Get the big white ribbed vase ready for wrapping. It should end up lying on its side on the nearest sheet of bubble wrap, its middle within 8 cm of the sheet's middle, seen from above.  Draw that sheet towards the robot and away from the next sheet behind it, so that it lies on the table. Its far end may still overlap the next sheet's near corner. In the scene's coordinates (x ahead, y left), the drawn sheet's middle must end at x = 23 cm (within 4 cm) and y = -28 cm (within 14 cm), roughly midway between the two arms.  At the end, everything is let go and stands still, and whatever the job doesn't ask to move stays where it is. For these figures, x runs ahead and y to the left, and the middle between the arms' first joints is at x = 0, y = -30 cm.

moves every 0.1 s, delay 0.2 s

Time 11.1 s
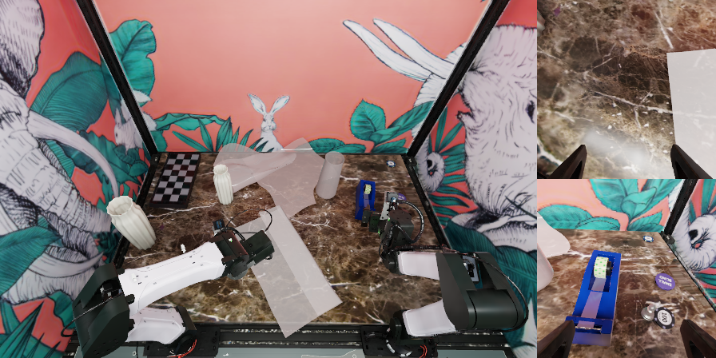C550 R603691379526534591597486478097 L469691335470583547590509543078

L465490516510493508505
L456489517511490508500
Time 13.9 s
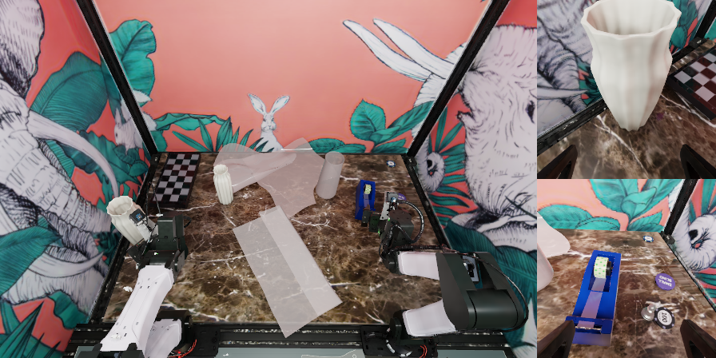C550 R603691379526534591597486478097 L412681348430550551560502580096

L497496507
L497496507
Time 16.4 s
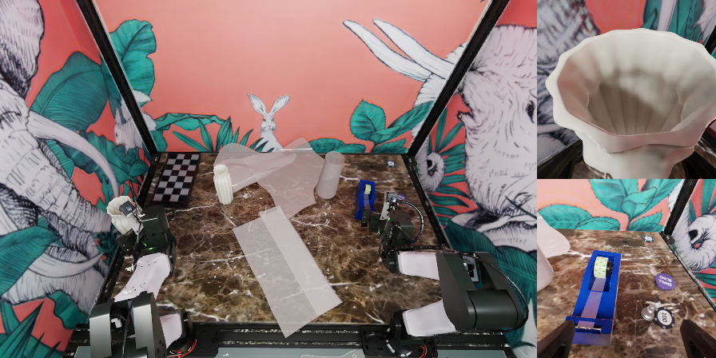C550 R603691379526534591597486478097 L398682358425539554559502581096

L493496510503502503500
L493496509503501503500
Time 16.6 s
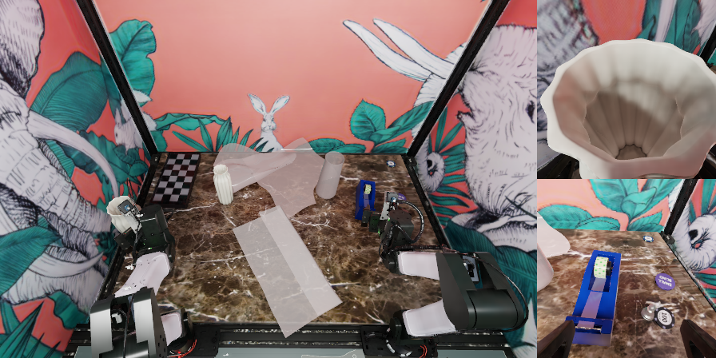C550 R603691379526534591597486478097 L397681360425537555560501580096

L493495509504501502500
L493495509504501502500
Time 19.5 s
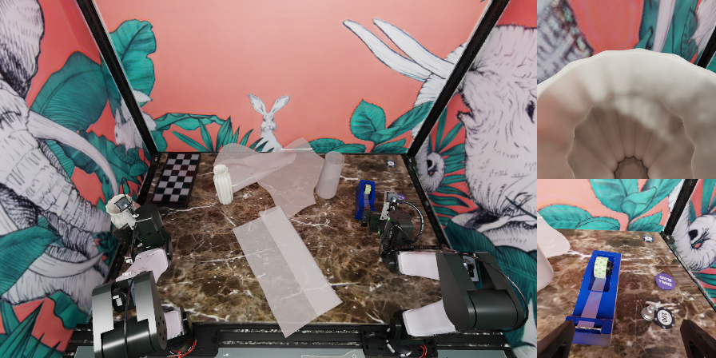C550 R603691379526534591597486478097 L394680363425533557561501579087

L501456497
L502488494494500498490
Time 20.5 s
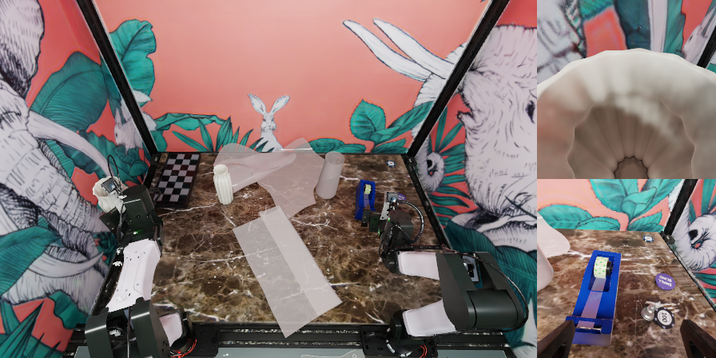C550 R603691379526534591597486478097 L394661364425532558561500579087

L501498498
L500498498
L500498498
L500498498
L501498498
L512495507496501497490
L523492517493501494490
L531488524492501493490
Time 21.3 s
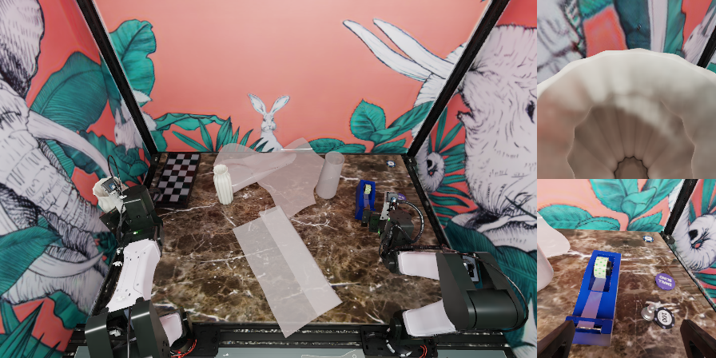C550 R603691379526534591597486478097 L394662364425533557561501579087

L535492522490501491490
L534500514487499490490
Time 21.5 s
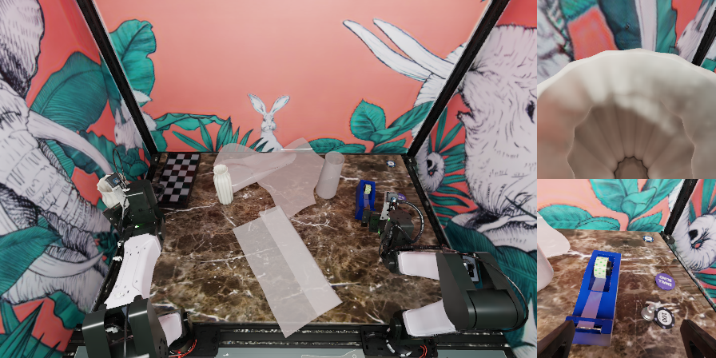C550 R603691379526534591597486478097 L398659368428536559564502577087

L529504506486497491490
L532507503485497490490
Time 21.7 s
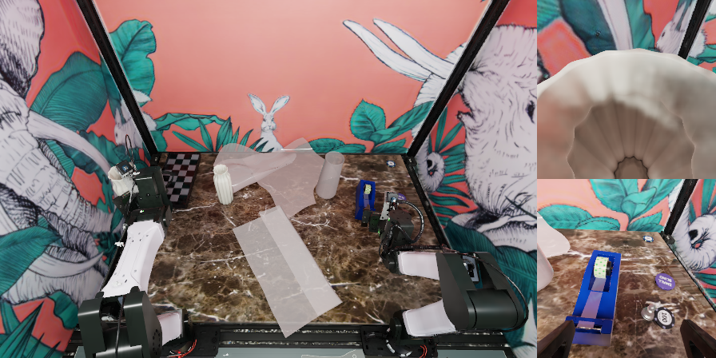C550 R603691379526534591597486478097 L404657374431541560567501575087

L534509499484497490490
L529509496485497492490
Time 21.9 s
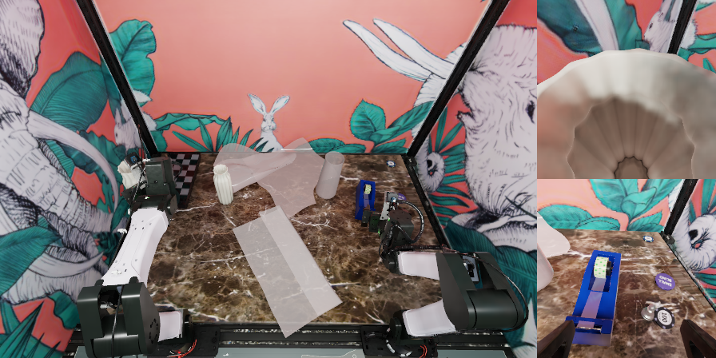C550 R603691379526534591597486478097 L410656378435547559568502573087

L531511492484498491490
L533514488483498491490
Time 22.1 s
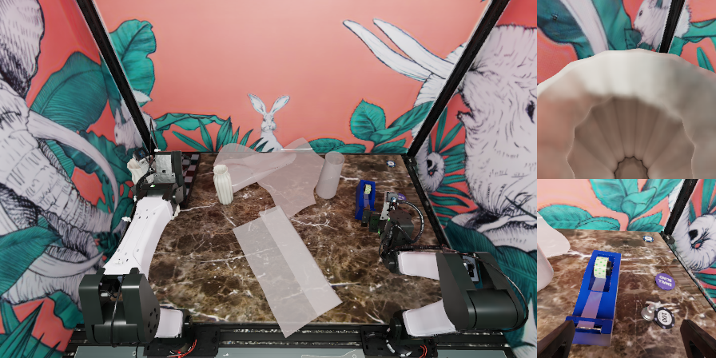C550 R603691379526534591597486478097 L417656380439554557569503572087

L529512488485498492490
L533515485484499491490
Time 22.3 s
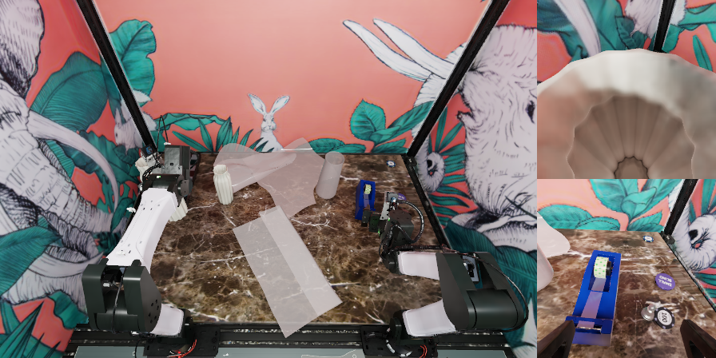C550 R603691379526534591597486478097 L422657381441560554570504571087

L534518480482500490490
L532517481483500490490
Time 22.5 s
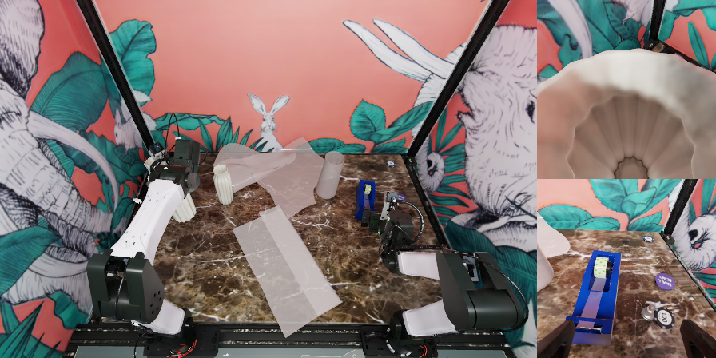C550 R603691379526534591597486478097 L428658381445566551571505570087

L534519477483501490490
L534521473482501490490
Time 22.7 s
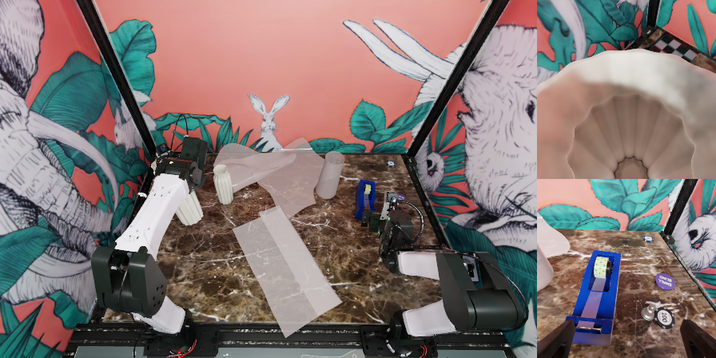C550 R603691379526534591597486478097 L433660380449572547572506569087

L534521472482501490490
L535522470482501490490
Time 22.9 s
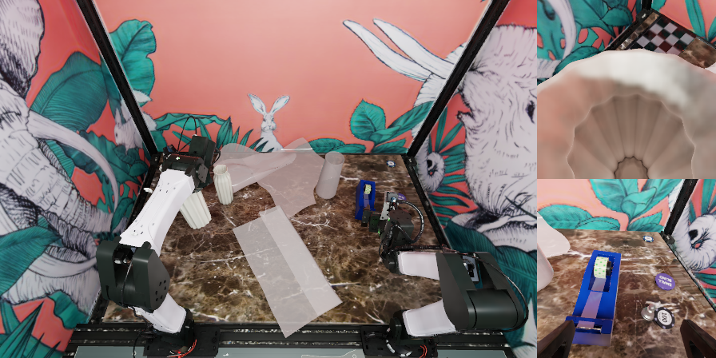C550 R603691379526534591597486478097 L439662379454577544574506567087

L534523468481501490490
L535523467481501490490
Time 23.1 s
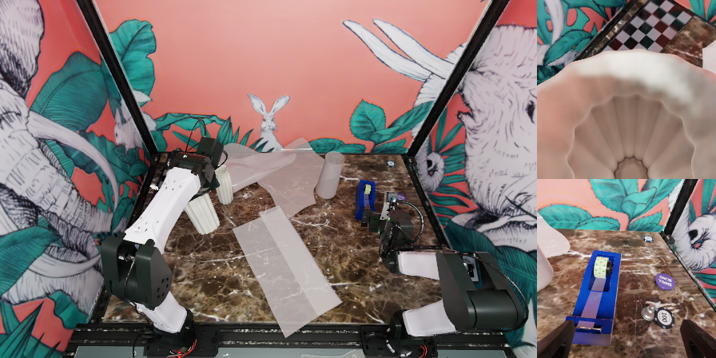C550 R603691379526534591597486478097 L445665377459582539576507565087

L536522467481501490490
L536522466481501490490
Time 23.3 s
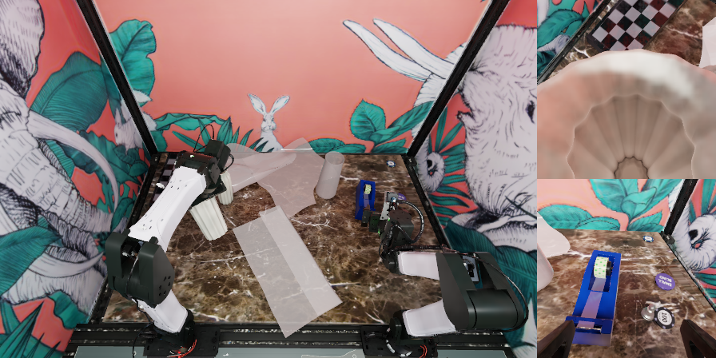C550 R603691379526534591597486478097 L450668374464587534578507563087

L535521465481501490490
L535521465481501490490
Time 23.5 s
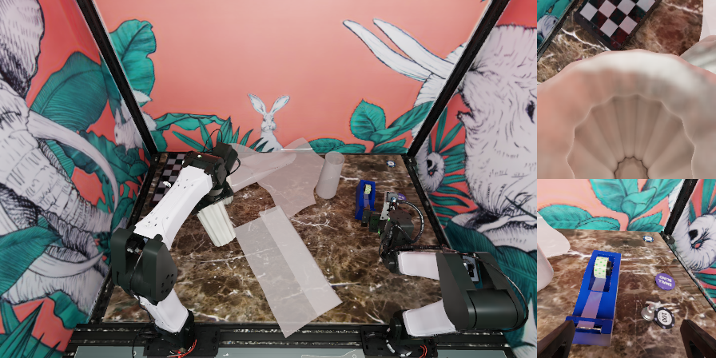C550 R603691379526534591597486478097 L457671371470591529579507561087

L535521465480501490490
L534521465480501491490
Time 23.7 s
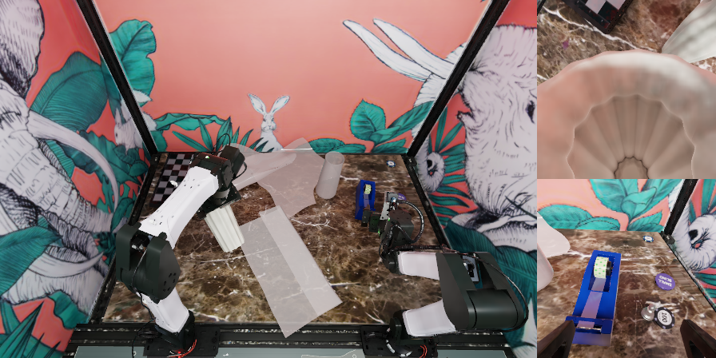C550 R603691379526534591597486478097 L463674368476594524581506558087

L534521464480502491490
L535521463480502491490
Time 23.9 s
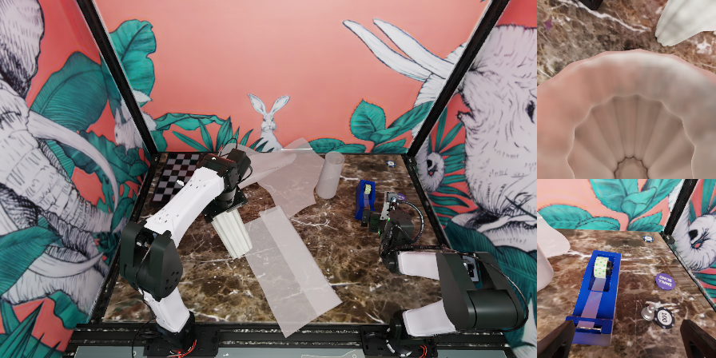C550 R603691379526534591597486478097 L469677365482597518582505556087

L534521463479502491490
L533523461478502491490
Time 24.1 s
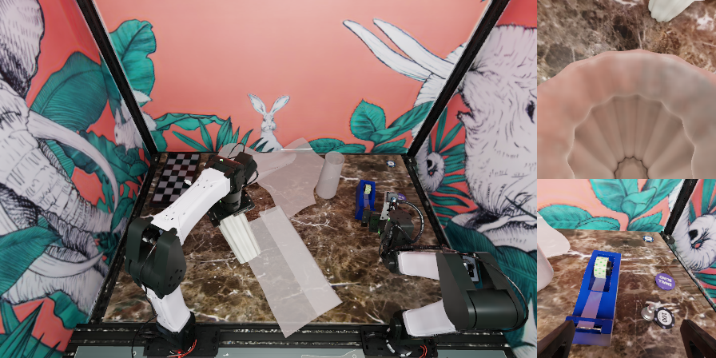C550 R603691379526534591597486478097 L475680362488599512584503554087

L533524461477502492490
L532523460478502492490
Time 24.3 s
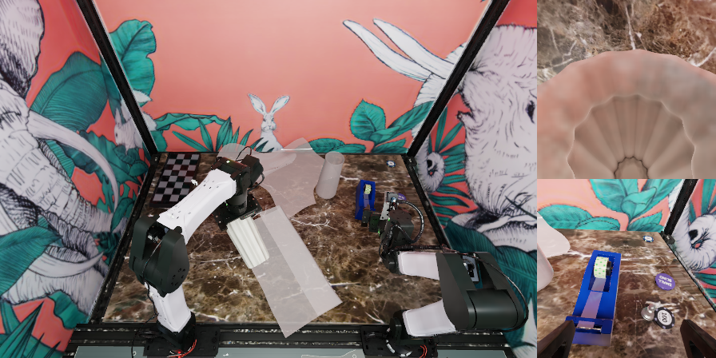C550 R603691379526534591597486478097 L481683359495600506586501552087

L532526461479502493490
L530527462479501493490
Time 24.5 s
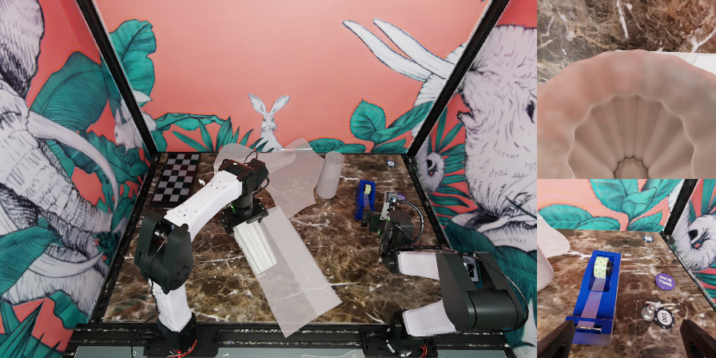C550 R603691379526534591597486478097 L487686356500600499587500550087

L521523468482500495490
L515524472484500497490
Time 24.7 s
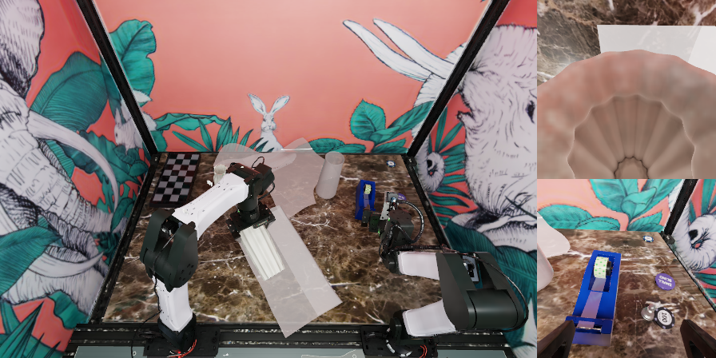C550 R603691379526534591597486478097 L493689352505600492588499547087

L509524475487499499490
L506522477488499500490
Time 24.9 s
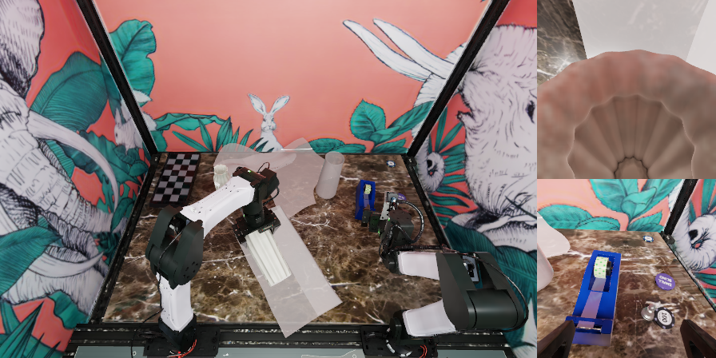C550 R603691379526534591597486478097 L497693350509599487589498546087

L502522479489499501490
L498519481490499502490
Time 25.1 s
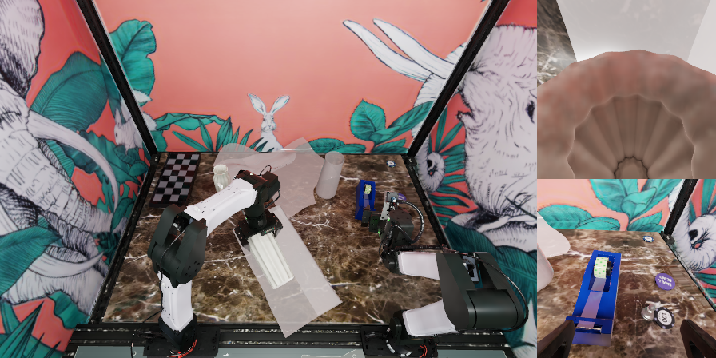C550 R603691379526534591597486478097 L499696349511598484589497546087

L496518482491499503490
L495516482491499504490
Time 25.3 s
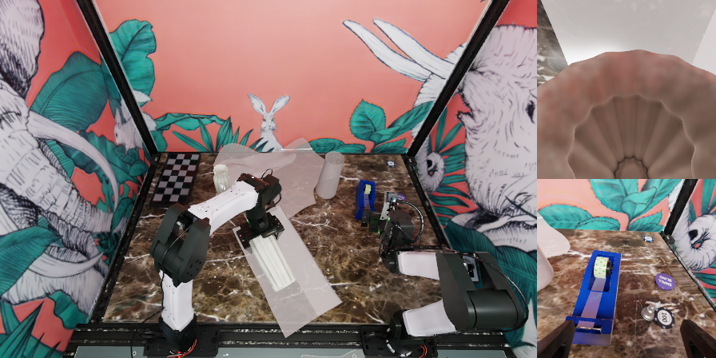C550 R603691379526534591597486478097 L500699348513598483589496546087

L494512482491499504490
L494512481491499504490
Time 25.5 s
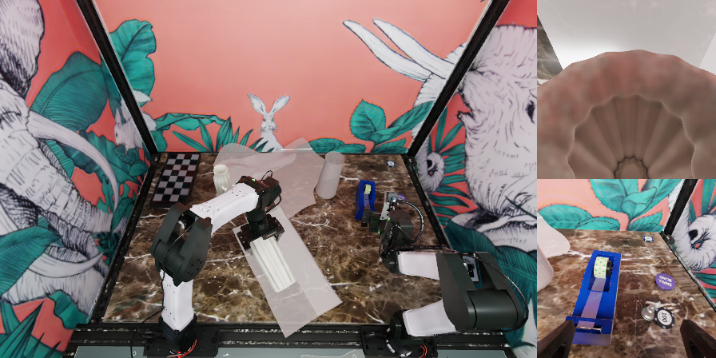C550 R603691379526534591597486478097 L500701348513598483589496546087

L493512481491499504490
L493514480491499505490
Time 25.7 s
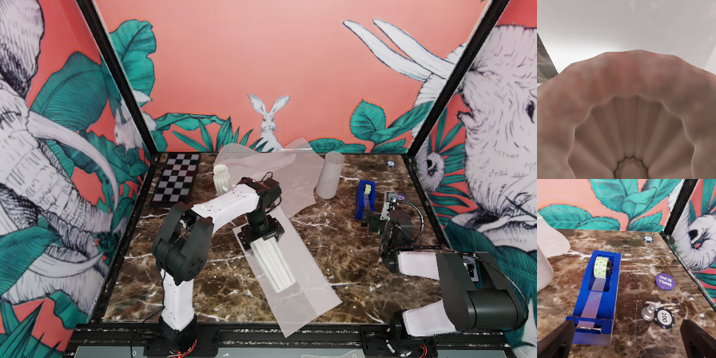C550 R603691379526534591597486478097 L501702348514598483589496546087

L493513481491499505490
L493511481491499505490
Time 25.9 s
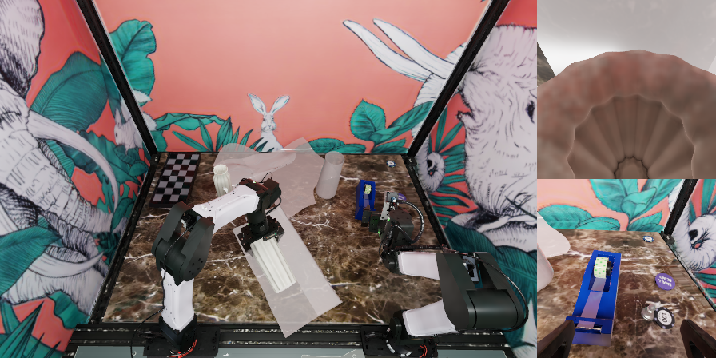C550 R603691379526534591597486478097 L501703348514598483589495546087

L492509481491499505490
L491508481491499505490
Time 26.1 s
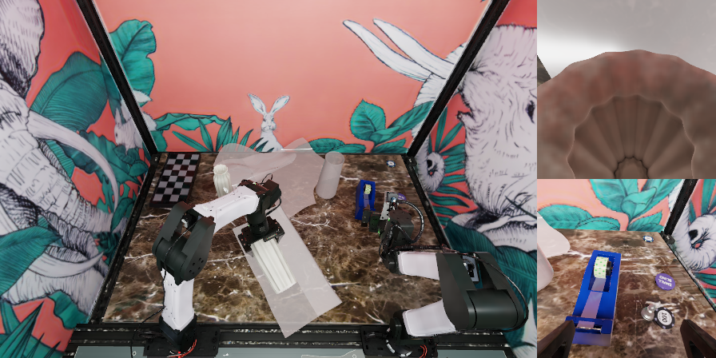C550 R603691379526534591597486478097 L501704348514598483589495546087

L491508481491499506490
L491507482491499506490
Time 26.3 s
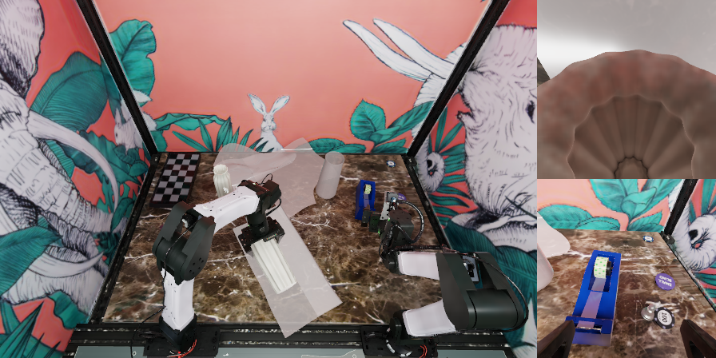C550 R603691379526534591597486478097 L501705348515597483589495546087

L491507482492499506490
L490507482492499506490
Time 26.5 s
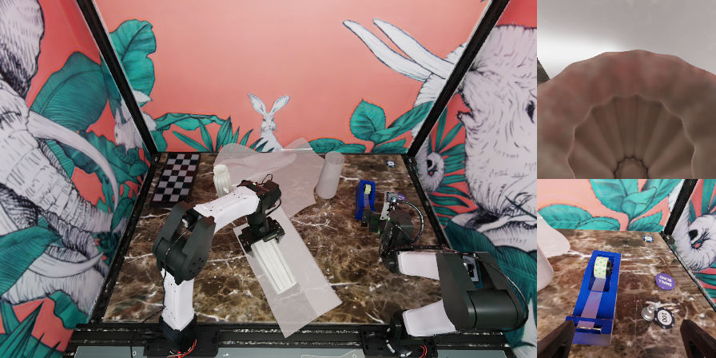C550 R603691379526534591597486478097 L501705348515597483589494546087

L490507482492499506490
L491507482492499506490
L491506482491499506490
L490506482492499506490
L491506482492499506490
L490506482492499506490
L500500500500500500490
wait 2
L496500495
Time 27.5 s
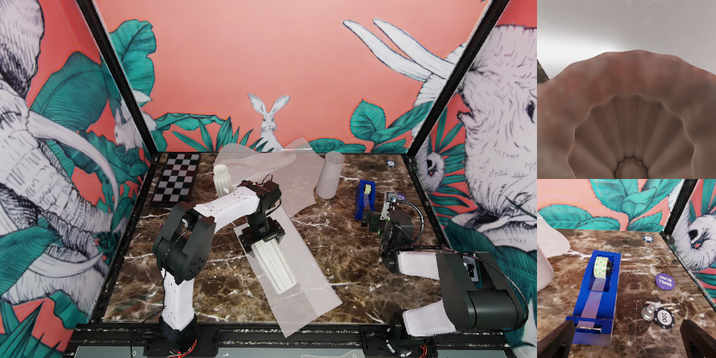C550 R603691379526534591597486478097 L502705348516597483589493546087

L495501494497500503490
L495501494498500503490
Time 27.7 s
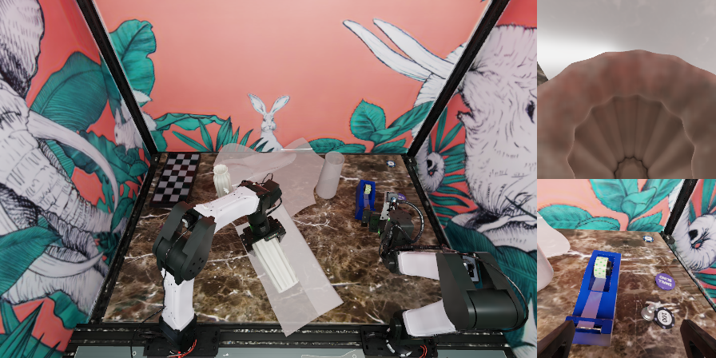C550 R603691379526534591597486478097 L503705349518597484588491546087

L495501494498500503490
L492503490495500505490
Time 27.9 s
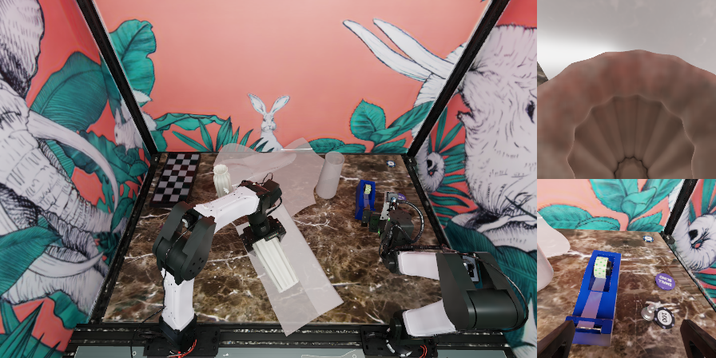C550 R603691379526534591597486478097 L503705349518597485588491546087

L488506487493500506490
L488506487493500506514
L489506487493500506511
L490506486493500506510
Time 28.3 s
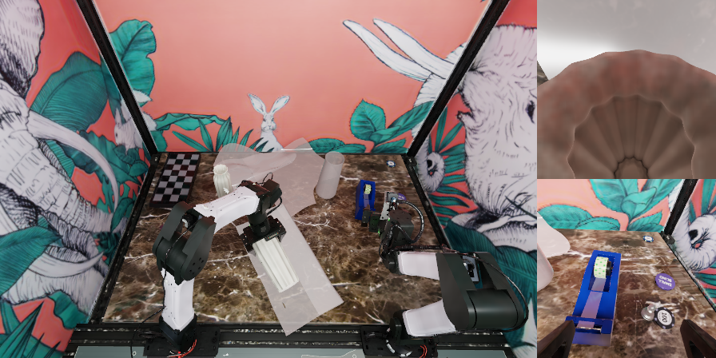C550 R603691379526534591597486478097 L503705349518597485588491546087

L490506486493500506500
L490506486493500506500
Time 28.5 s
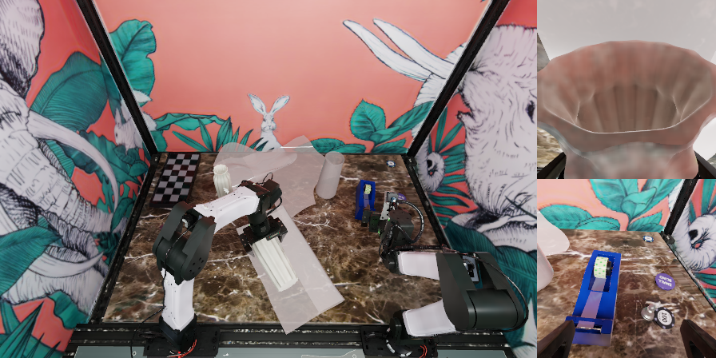C550 R603691379526534591597486478097 L503705349518597485588491546097

L489506487493500506500
L490492487493500506500
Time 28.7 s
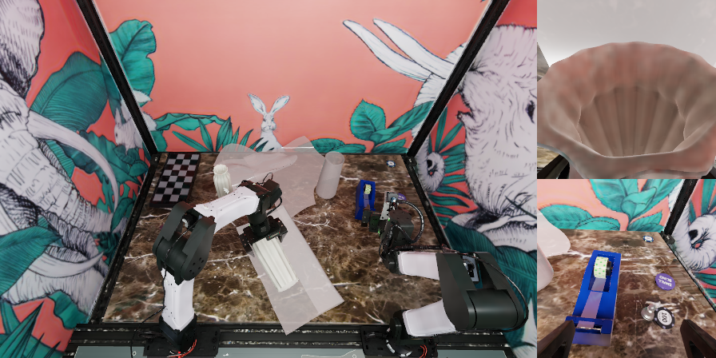C550 R603691379526534591597486478097 L503705349518597485588491546097

L491477488494500506500
L492462490496500504500
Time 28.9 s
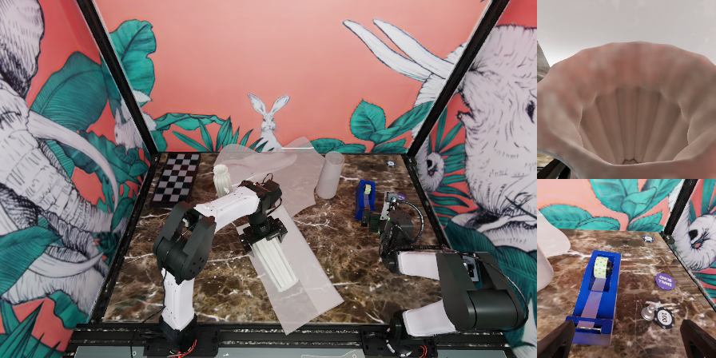C550 R603691379526534591597486478097 L503705349517597484589492546097

L492456490497500504500
L484454480499500501500
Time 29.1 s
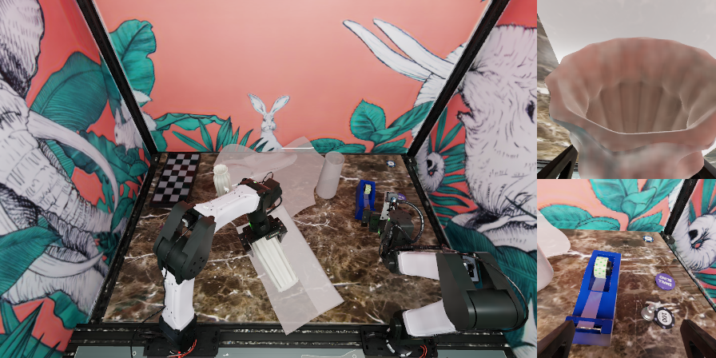C550 R603691379526534591597486478097 L503702349516597483589493546097

L479452473502500499500
L471451464506500494500
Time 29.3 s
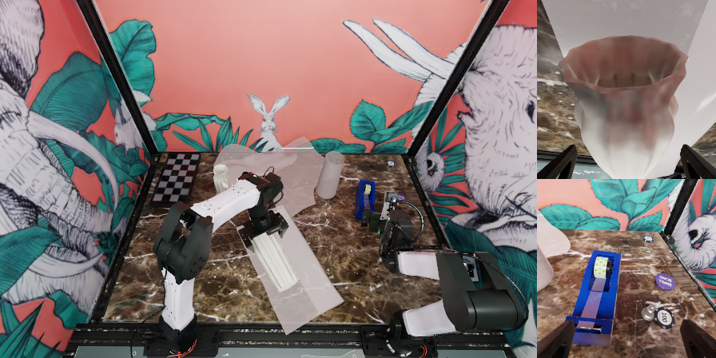C550 R603691379526534591597486478097 L503697350516597483589493546097

L466455458509500492500
L464461455510500490500
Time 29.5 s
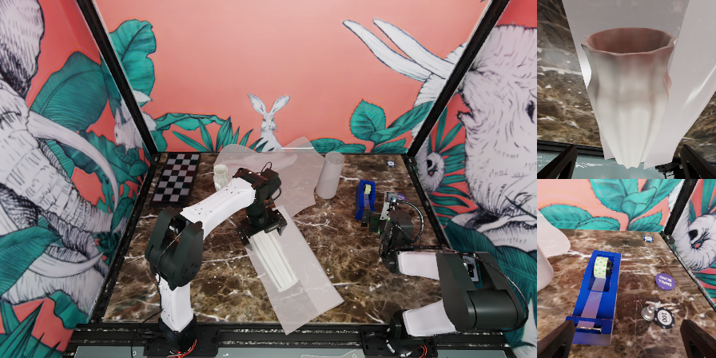C550 R603691379526534591597486478097 L501689348519597487588489545097

L466463458512500488500
L479476471508501491500
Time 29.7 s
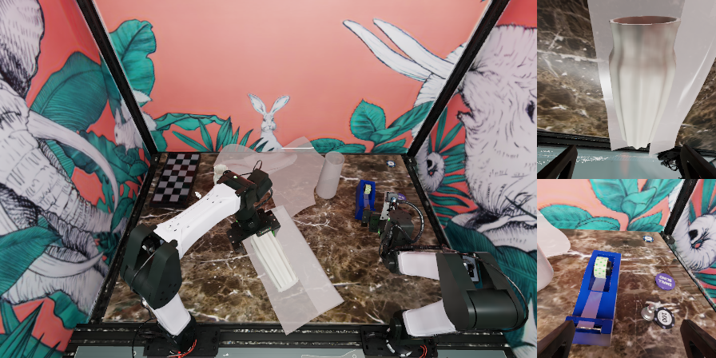C550 R603691379526534591597486478097 L496682341524597494588481544097

L490489482502502495500
L498501491497502499500
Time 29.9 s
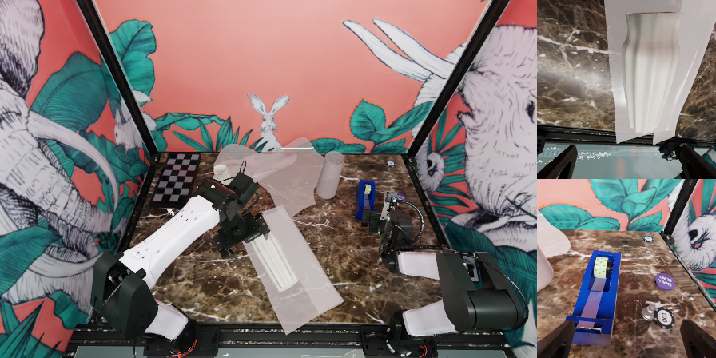C550 R603691379526534591597486478097 L490675336530595502586472543097

L499507493495501501500
L498505493496501501500
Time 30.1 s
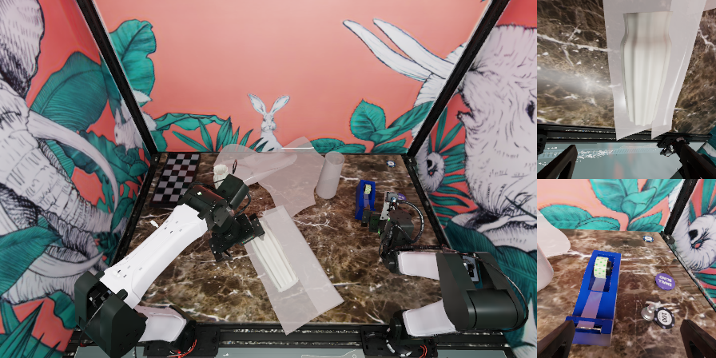C550 R603691379526534591597486478097 L489672334533594505585468542097

L498504493496501500500
L498504493496501500500
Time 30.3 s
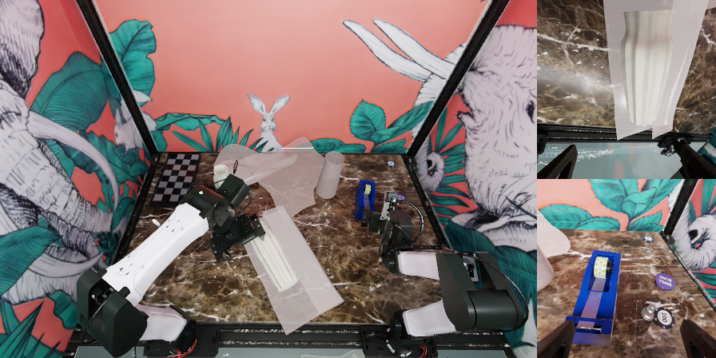C550 R603691379526534591597486478097 L489673334532594505585469542097

L498504493496501500500
L498504493496501501500
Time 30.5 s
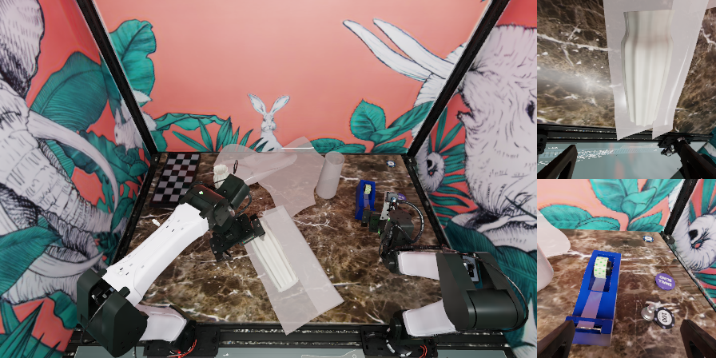C550 R603691379526534591597486478097 L489673334533594505585469541097

L498504493496501501500
L498504493496500501500
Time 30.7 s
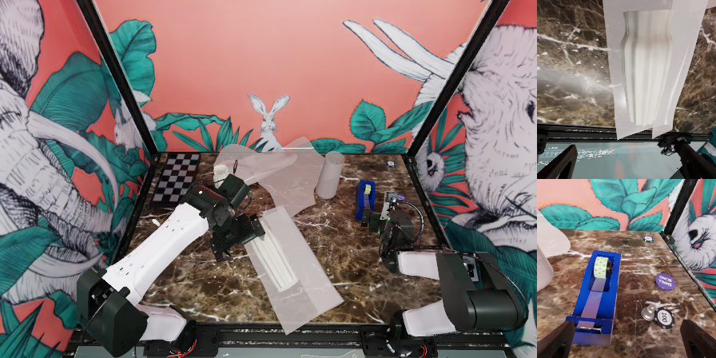C550 R603691379526534591597486478097 L489673334533594504585469541097

L498504492497500501500
L498503492497500500500
L497503493497500500500
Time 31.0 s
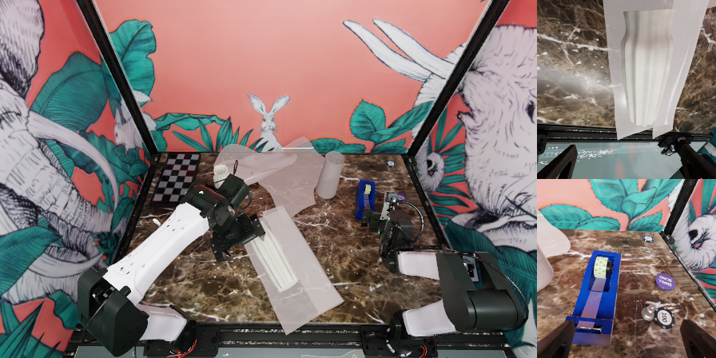C550 R603691379526534591597486478097 L489673334533594504585469541097

L497503493497500500500
L498502493497500500500
